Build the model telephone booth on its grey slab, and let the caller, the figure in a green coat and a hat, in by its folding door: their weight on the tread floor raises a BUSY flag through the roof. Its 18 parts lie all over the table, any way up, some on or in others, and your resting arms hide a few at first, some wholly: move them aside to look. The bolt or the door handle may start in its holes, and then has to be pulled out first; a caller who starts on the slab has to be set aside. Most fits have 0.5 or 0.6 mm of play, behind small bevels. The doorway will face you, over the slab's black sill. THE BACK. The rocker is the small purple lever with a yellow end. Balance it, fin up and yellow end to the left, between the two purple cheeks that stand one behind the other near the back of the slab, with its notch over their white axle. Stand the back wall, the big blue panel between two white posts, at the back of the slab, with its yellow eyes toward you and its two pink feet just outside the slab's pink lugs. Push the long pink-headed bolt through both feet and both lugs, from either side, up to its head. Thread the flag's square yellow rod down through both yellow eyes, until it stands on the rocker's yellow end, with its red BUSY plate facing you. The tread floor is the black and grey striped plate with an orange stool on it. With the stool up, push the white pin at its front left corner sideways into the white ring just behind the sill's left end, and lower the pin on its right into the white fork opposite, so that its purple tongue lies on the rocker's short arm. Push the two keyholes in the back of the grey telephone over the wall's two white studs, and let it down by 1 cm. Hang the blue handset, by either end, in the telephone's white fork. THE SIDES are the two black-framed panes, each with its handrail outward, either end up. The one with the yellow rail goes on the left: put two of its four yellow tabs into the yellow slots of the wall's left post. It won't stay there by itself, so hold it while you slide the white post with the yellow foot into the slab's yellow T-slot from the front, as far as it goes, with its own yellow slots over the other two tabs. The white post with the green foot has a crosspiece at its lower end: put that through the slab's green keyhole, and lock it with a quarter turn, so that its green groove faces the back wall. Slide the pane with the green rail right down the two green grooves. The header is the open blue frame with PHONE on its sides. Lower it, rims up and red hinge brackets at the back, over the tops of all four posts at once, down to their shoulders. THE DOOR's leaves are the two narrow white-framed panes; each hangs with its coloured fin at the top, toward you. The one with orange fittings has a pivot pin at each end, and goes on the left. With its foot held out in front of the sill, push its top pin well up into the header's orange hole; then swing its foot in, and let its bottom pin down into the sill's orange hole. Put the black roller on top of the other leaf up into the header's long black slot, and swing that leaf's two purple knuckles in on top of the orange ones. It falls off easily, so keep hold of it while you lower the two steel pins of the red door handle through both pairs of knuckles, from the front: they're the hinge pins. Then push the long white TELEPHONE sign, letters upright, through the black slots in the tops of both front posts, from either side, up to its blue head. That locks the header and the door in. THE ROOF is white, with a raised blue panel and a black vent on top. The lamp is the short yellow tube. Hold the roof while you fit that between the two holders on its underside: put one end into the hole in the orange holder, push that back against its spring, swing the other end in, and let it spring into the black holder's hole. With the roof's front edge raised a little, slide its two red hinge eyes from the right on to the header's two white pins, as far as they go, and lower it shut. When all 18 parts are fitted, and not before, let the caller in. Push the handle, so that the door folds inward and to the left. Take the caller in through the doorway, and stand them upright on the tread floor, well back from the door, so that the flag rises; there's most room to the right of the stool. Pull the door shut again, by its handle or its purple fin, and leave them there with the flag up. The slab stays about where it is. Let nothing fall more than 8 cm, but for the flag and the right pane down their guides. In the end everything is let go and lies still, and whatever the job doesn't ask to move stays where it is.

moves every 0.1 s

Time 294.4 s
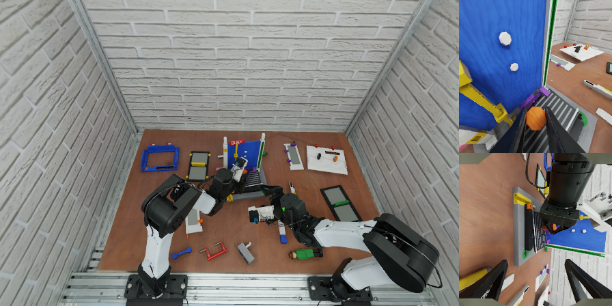C551 R536699360452547574491413549087 L520703390556532577581501441026

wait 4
L499500501501499500490
L498500502
L497500502
L497499502
L498499501
